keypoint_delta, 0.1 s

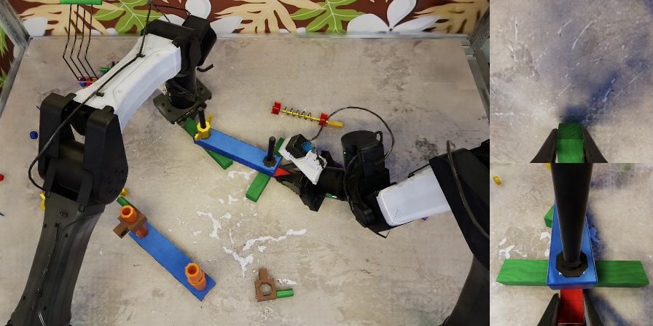R 72 702 351, -75 51 42, 49 2 87, 22. L -137 696 485, -9 99 8, 74 1 67, 24. Camera 720, -1 88 48, 100 1 0

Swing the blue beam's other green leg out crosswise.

R501500509508501507484499471 L502499502490499484521500521
